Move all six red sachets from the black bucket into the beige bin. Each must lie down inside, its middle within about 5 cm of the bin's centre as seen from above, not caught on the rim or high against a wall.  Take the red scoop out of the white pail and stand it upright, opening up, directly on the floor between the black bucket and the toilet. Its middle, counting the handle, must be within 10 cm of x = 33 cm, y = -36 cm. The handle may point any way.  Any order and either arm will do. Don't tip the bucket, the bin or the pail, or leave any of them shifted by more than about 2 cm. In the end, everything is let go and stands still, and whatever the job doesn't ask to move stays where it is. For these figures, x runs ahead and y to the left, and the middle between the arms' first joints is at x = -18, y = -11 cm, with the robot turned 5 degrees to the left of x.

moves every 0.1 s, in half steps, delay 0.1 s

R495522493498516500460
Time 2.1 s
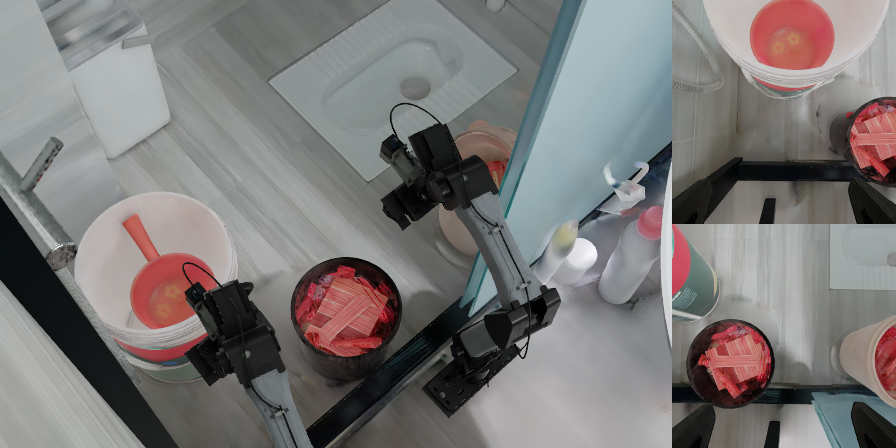C562 R536848448468589533578504563092 L450843373468588537576500565092

R488542488496532499460
R484554482496546501481
R490550482498556502500
R496548483500562502500
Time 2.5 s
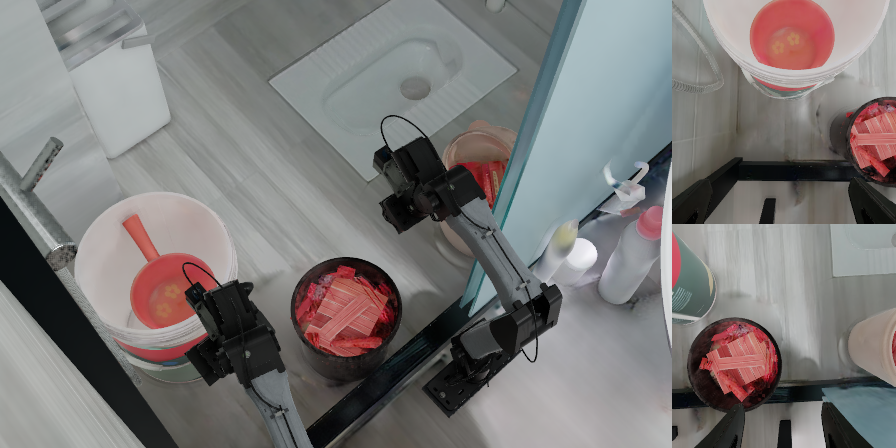C562 R533857444473591532584506554053 L450843373468588537576500565092

R496548487500564502500
R497550490502566502500
R495548491502566502500
R495548491503566505500
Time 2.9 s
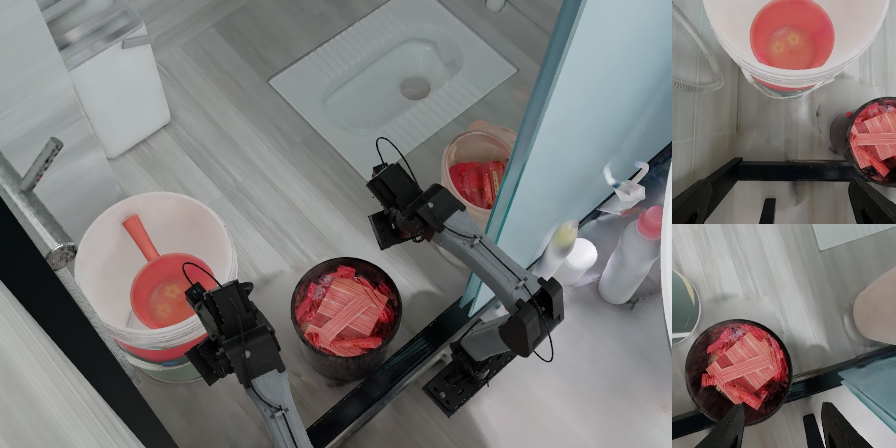C562 R531868439484592535595505531053 L450843373468588537576500565092

R493548495503566505500
R491554495502566502500
R489556494502566502500
R487556492504564503500
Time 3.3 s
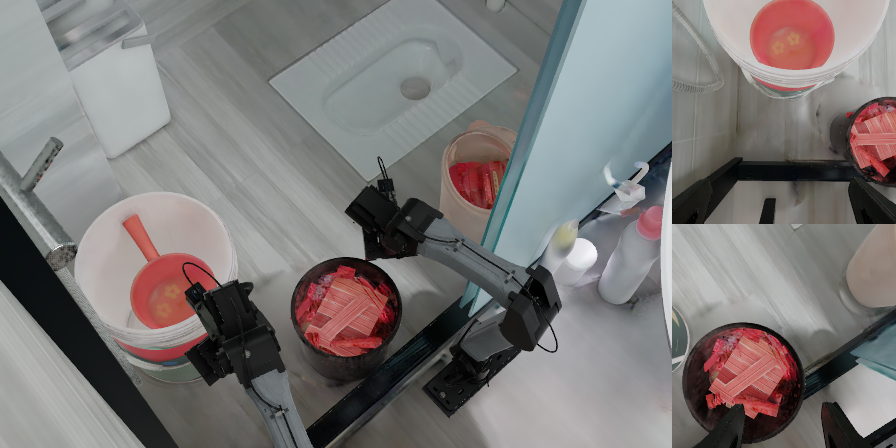C562 R530877434495593535600504503053 L450843373468588537576500565092

R487554492504564503500
R487554492504564503500
R485556492504562503500
R483556490506562503500
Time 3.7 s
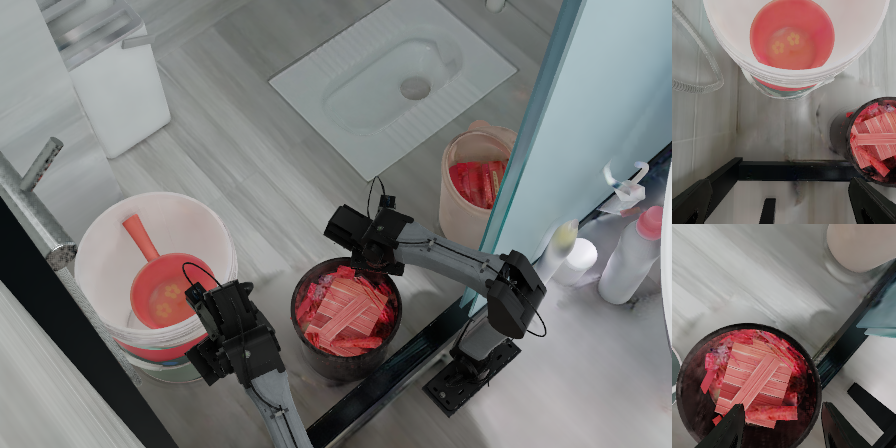C562 R527887430507594532597502474053 L450843373468588537576500565092

R483558490506562503500
R485548492506560503500
R489542492504560503500
R489534494503560505500
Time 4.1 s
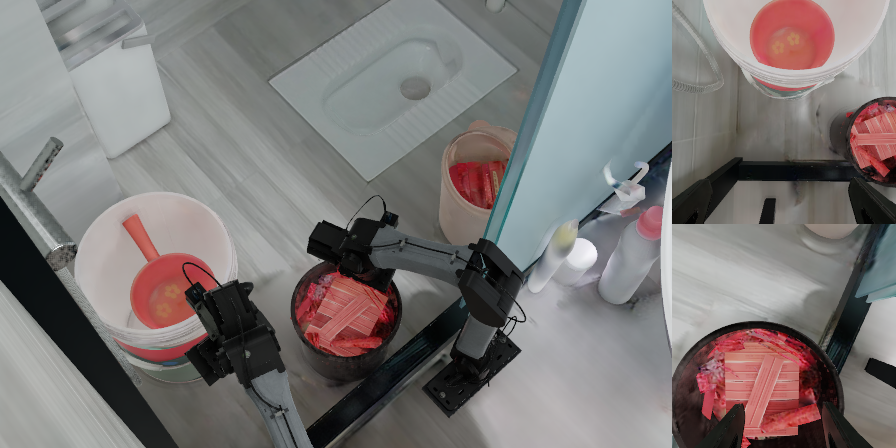C562 R525897426518594528585499448053 L450843373468588537576500565092

R487528494503558505500
R475542492503546507500
R467554491503532507500
R467552491503522507500
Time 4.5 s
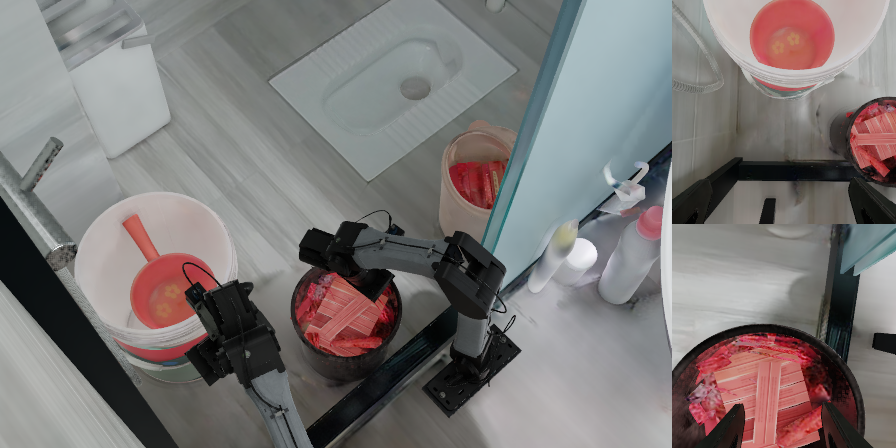C562 R523905423525594522569499428053 L450843373468588537576500565092

R479550493501512504500
R486546496500508502500
R488542498
R490538499
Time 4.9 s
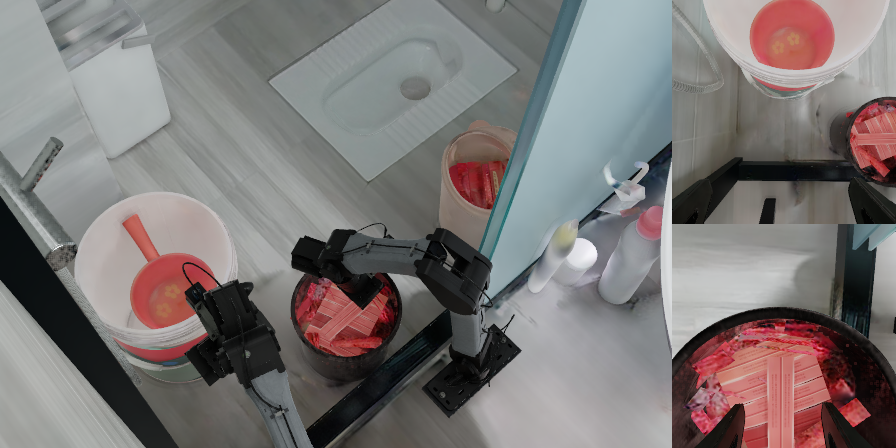C562 R519913423523595521564501423053 L450843373468588537576500565092

R492530499
R494524499
R494522499
R494522499
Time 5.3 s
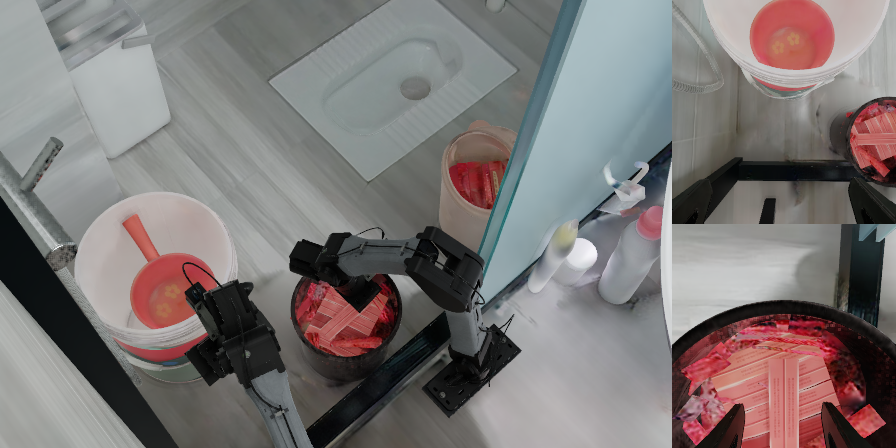C562 R518918423524595520564501423053 L450843373468588537576500565092

R494522497
R494522499
R496516497
R496510497
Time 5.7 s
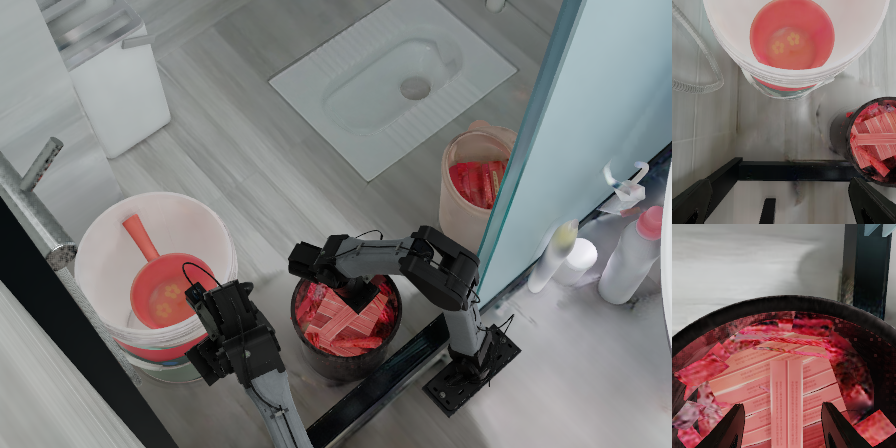C562 R518920423524595520564501423053 L450843373468588537576500565092

R496506497
R496506497
R496504497
R496504497
R498504500
hold
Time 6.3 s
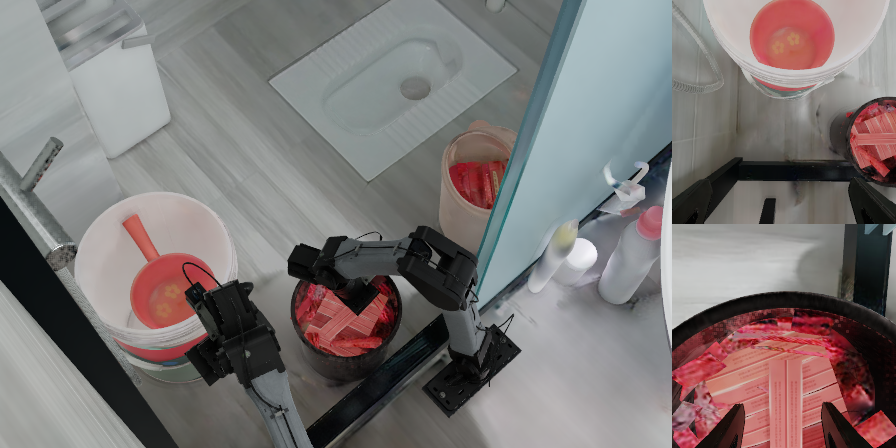C562 R517921423524595520564500423053 L450843373468588537576500565092

hold
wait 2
R507522497
R509540493
R518546488
